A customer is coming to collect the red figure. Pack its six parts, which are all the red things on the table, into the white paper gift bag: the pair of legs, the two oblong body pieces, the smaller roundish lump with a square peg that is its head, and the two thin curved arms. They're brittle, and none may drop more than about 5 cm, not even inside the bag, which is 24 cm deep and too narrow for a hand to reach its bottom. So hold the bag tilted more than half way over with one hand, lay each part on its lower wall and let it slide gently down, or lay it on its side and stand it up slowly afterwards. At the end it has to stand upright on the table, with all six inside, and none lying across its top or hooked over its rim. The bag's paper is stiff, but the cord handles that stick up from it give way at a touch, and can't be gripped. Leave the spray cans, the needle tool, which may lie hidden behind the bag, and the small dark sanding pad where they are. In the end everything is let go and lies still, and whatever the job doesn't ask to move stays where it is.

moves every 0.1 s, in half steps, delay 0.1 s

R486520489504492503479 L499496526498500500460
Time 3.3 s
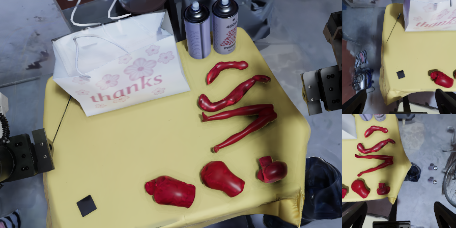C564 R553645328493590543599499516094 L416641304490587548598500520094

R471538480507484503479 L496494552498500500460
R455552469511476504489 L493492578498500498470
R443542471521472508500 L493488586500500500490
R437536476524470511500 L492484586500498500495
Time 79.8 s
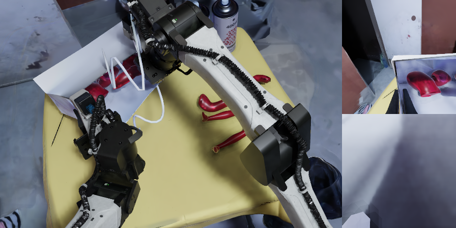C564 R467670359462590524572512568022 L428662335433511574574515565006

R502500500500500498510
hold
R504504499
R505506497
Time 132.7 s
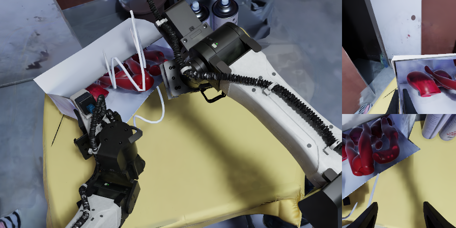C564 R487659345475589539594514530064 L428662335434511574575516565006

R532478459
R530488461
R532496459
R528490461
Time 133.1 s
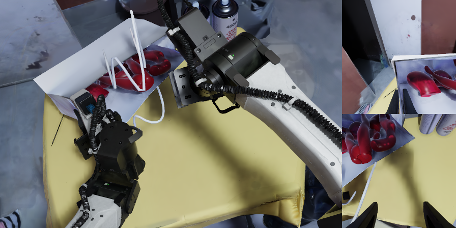C564 R492658339474588539594514530064 L428662335434511574575516565006

R525486468
R522486470
R522488472
R522490472
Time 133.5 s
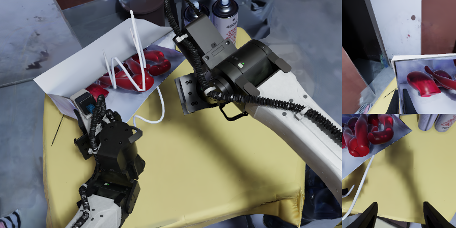C564 R494657336474588539594514530064 L428662335434511574575516565006

R522490472
R519490475
R514490478
R512492482
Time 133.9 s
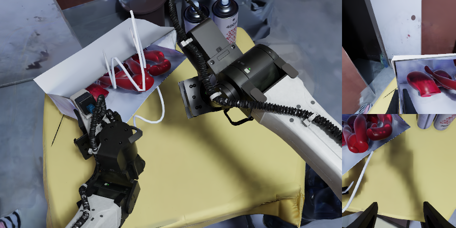C564 R495657334474588539594514530064 L428662335434511574575516565006

R511494484
R511494484
R511492484
R509492485
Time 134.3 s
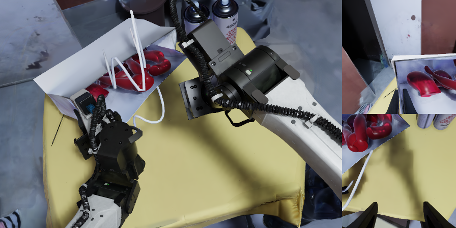C564 R496657334474588540594514530064 L428662335434511574575516565006

R506494491
R501500496
R498504498
R498506500
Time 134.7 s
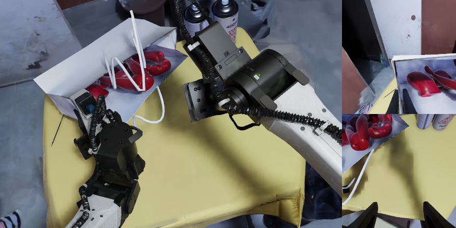C564 R497655332473587541594515530064 L428662335434511574575515565006

R498504500
R498504500
R498504500
R500504500
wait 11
L498496502496502497495
L495490505493504497495
L492484509485508493495
L491474513480512490495
L491466513478514488495
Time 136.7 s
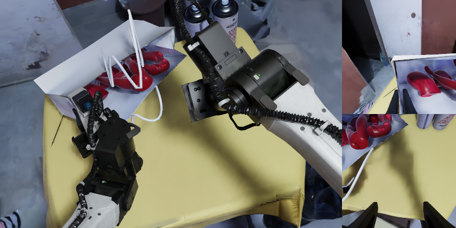C564 R497656332473587541594515530064 L427663336434515574575516564006

L494464511478516486495
L494468511476518485495
L496476509472518486495
L497482507470518486495
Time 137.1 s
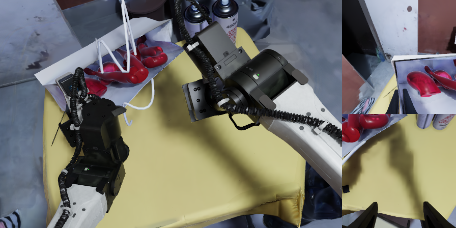C564 R497656332473587540594515530064 L425658339438523575579516560006

L497484507468518486495
L498486510470520486495
L498490512468518486495
L501500515466518487495
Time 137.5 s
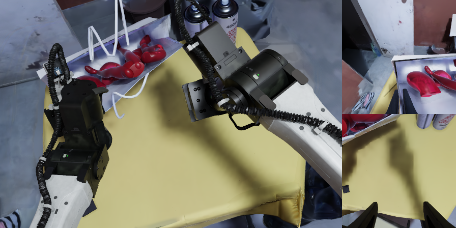C564 R497656332473587540594515530064 L422652342445536576584515553006

L502512519464520487495
L505522517462520487495
L505526515460522486495
L506526513460522486495
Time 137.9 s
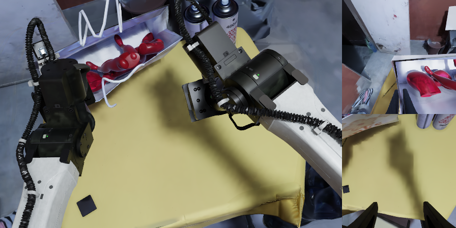C564 R497656332473587540594515530064 L420649347452546574587515547006

L508524514462522487495
L510524512462524487495
L512528512460524486495
L514534511458526486495
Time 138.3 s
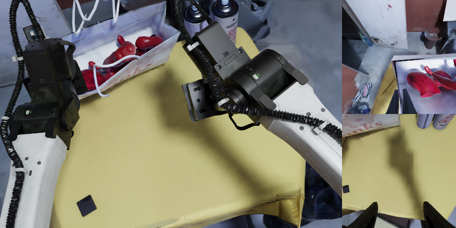C564 R497656332473587540594515530064 L418648352458557571590513542006

L515538507458528486495
L516546503456528485495
L518550501454530485495
L522554502454530485495
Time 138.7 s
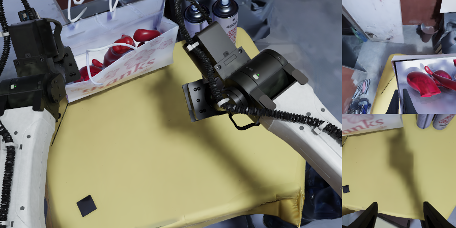C564 R497656332473587540594515530064 L417648358465565567592511536006

L525558499454530483495
L524564492455530481495
L521570486455528479495
L515578476457526478495
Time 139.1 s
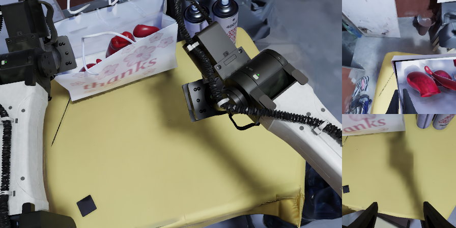C564 R497656332473587540594515530064 L415651364472573563595510531006

L508582469460524474495
L507582465464524475495
L511576465466524475495
L519568467470524476495
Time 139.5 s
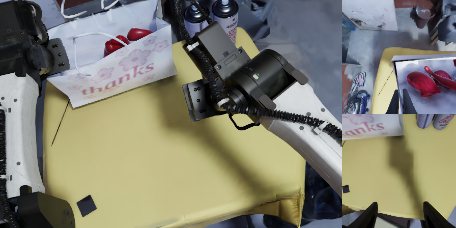C564 R497656332473587540594515530064 L411657365478578558596506529006

L532558470474524479495
L537556468474524477495
L537554468474524477495
L532558470474524477495
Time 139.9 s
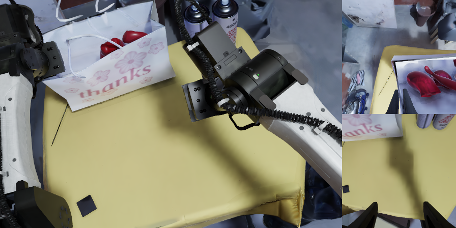C564 R497656332473588540594515530064 L408659365481580557596503529006

L528562469474522479495
L528560469474522479495
L532558470474522479495
L537554468476524479495
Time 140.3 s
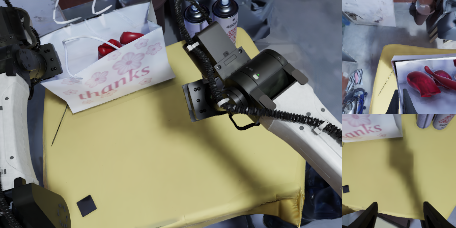C564 R497656332473588540594515530064 L406662365483581556596501529006

L541548469476524479495
L543544470477524481495
L545542468477522481495
L543542468477522481495
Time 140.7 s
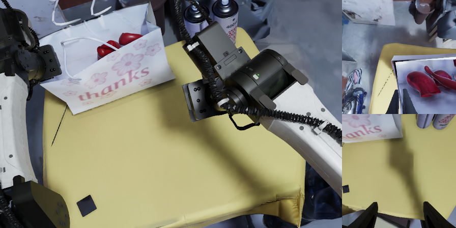C564 R497656332473588540594515530064 L406663365484582555596500529006

L543542468477522481495
L541542467477520481495
L537540466477516483495
L531530467480512486495
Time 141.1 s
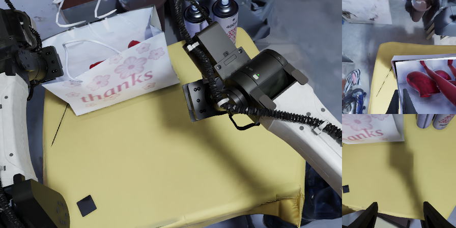C564 R497656332473588540594515530064 L408665365488583554597498523006

L524520470484508489495
L519510475487504491495
L512506482491502494495
L507504487494500497495
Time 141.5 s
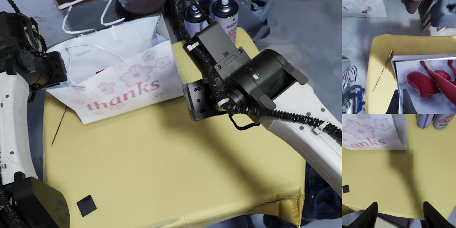C564 R497656332473588540594515530064 L411668362494587550598495519006

L503504493
L501504494
L501504496
hold
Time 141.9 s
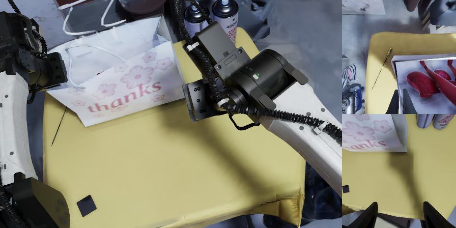C564 R497656332473588540594515530064 L411668361496587548598494519006

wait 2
L498508498
L498514498
L498514498
L500516500
L497512504
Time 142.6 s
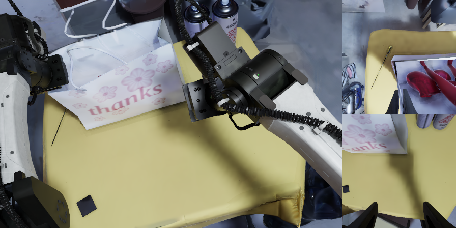C564 R497656332473588540594515530064 L412670360496589546598494519006

L497508506
L497510506
L497516506
L497516506
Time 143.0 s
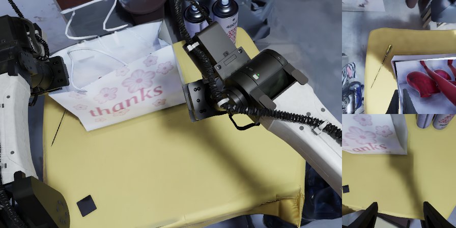C564 R497656332473588540594515530064 L412671360496589546598494519006

L497522507
L497528507
L500500500500500500495
L500500500
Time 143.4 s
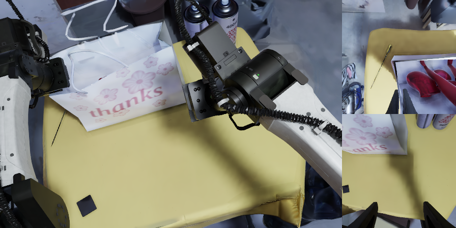C564 R497656332473588540594515530064 L412671359496588547598494519006

hold
hold
L500500500500500500535
L500500500500500500535
